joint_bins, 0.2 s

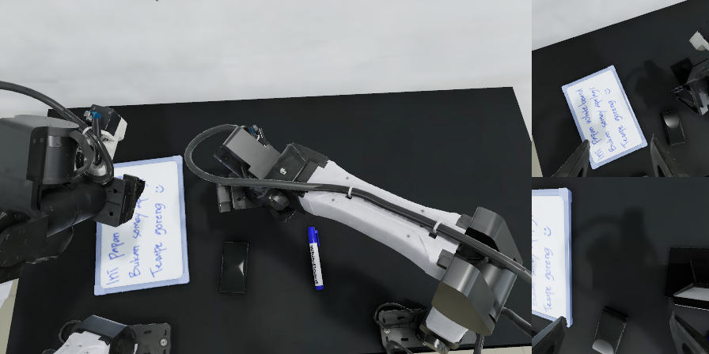R joints 52 109 89 -49 -2 45, 268 46 121, 19 31 -93, 16 -95 -28, 91. L joints -19 67 83 -76 0 0, 245 227 287, 49 -16 -86, -32 -95 0, 55. Camera 55 17 807, 34 -2 -94, -5 -100 0

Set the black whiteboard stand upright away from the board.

127 123 121 126 141 125 255 128 128 128 128 128 128 153
